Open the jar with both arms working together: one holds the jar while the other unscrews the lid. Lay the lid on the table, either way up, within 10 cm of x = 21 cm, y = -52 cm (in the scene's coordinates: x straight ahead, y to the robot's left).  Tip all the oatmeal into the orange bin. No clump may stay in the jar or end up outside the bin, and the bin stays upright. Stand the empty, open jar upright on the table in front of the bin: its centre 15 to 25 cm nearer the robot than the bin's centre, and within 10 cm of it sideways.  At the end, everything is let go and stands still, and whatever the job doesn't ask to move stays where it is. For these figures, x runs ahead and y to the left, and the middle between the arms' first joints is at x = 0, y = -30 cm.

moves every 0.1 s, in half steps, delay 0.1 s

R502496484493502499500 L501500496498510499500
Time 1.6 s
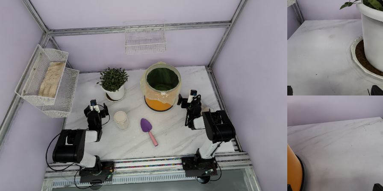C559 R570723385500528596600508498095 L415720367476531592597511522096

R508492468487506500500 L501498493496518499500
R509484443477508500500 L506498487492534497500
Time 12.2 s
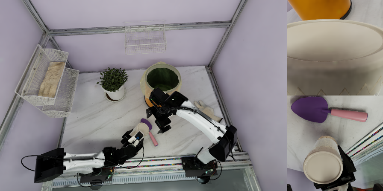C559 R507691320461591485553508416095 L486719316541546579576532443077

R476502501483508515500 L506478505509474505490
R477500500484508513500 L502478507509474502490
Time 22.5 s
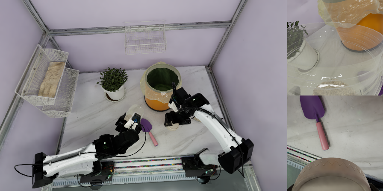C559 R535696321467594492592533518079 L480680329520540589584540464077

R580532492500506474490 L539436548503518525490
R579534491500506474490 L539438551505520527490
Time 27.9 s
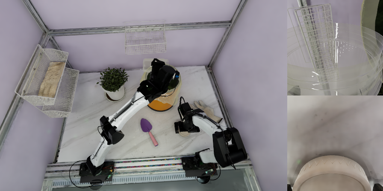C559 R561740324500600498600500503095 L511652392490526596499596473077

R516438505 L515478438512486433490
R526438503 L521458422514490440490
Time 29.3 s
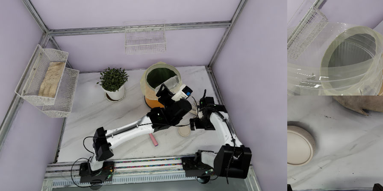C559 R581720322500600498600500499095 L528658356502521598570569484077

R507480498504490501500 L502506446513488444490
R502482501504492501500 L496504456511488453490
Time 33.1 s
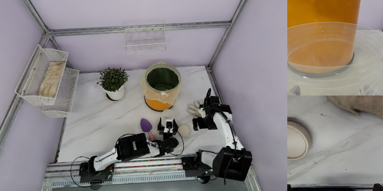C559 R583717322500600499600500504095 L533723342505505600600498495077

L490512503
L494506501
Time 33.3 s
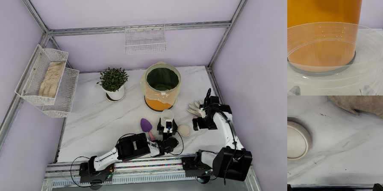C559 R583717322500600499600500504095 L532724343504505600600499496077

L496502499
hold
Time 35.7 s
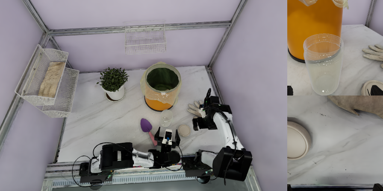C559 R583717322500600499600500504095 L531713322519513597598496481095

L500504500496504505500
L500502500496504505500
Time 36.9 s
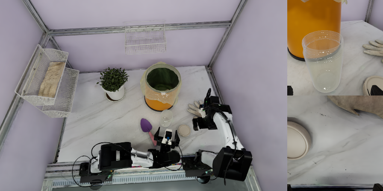C559 R583717322500600499600500504095 L531714322521516597598499479095

hold
hold
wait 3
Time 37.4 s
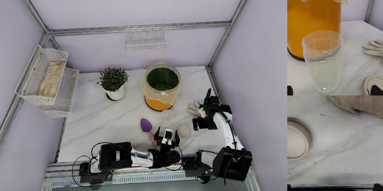C559 R583717322500600499600500504095 L531714322521516597598499479095

hold
hold
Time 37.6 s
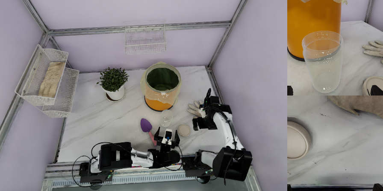C559 R583717322500600499600500504095 L531713322521516597598499479095

hold
hold
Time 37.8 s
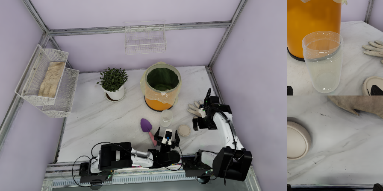C559 R583717322500600499600500504095 L531713322521516597598499479095

hold
hold
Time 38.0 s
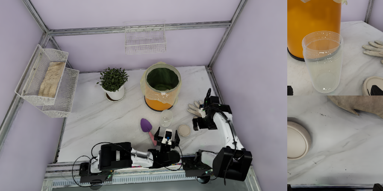C559 R583717322500600499600500504095 L531713322521516597598499479095

done
